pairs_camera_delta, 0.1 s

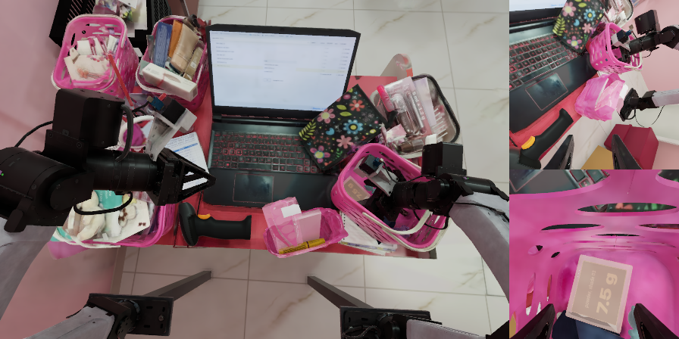R 268 61 677, -50 6 86, 58 -71 39, 76. L -87 13 466, 78 8 62, 57 33 -75, 38. Camera 735, -2 -28 -96

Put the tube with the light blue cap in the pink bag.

R: position x=+6 y=+2 z=-8 rotation rx=-1.8 ry=+3.2 rz=-0.4 grip=+1 | L: rotation rx=-0.1 ry=+0.0 rz=+0.0 grip=+1
